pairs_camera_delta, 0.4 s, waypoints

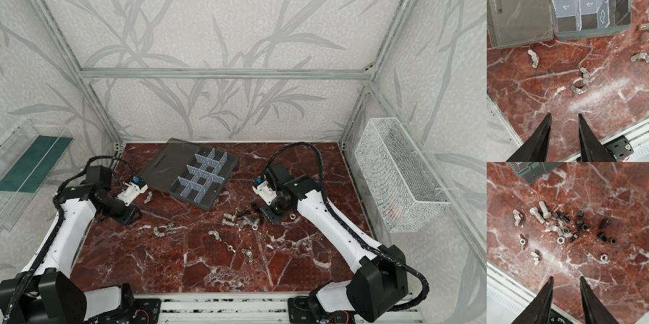R 91 173 801, -19 43 88, 77 -49 41, 35. L -369 176 812, 19 36 92, 86 38 -32, 34. Camera 888, 0 -64 -77

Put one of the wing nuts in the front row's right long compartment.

R: position x=-62 y=+118 z=+18 rotation rx=-6.4 ry=+1.3 rz=-8.0 grip=+4 | L: position x=+0 y=-1 z=-1 rotation rx=+0.4 ry=+0.0 rz=+0.1 grip=-1
